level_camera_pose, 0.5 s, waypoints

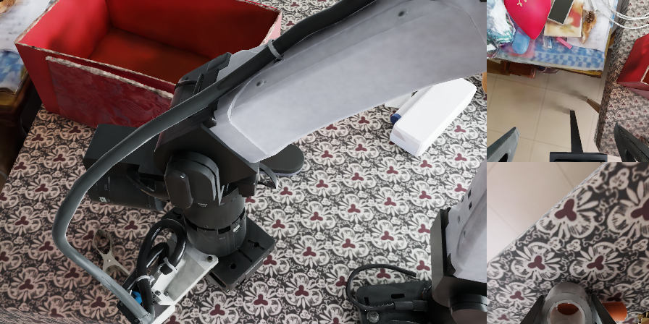R -25 536 235, 1 100 0, -72 1 70, 40. L -464 254 401, -6 88 47, 100 1 10, 92. Camera 555, 0 82 58, 100 0 0
R494634309501600500428501570040 L384563350494588547600501510092

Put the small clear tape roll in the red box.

R491623310495600500430496572000
